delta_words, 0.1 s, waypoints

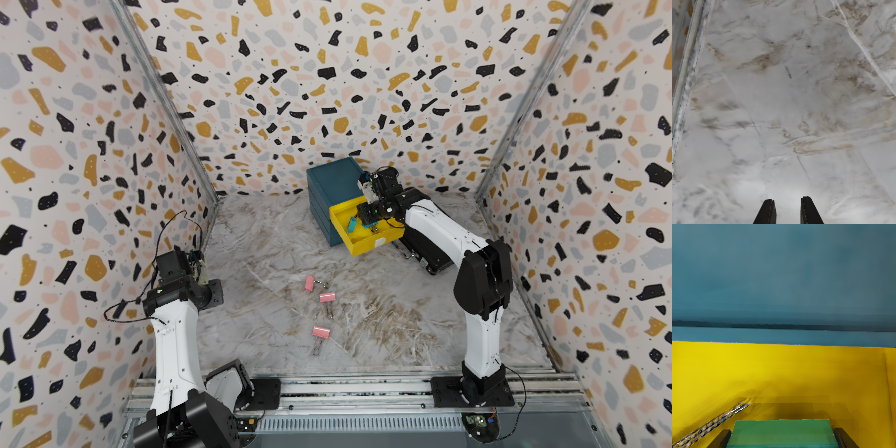R 97 679 610, -30 77 57, 89 2 45, 48. L -349 714 335, -12 89 44, 96 0 27, 11. Camera 877, 0 77 64, 100 1 0

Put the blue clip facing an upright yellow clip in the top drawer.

R right 2 up 23 away 6 tipaway 5 cw 2 tipleft 1 close 17 L right 0 tipaway 0 close 1
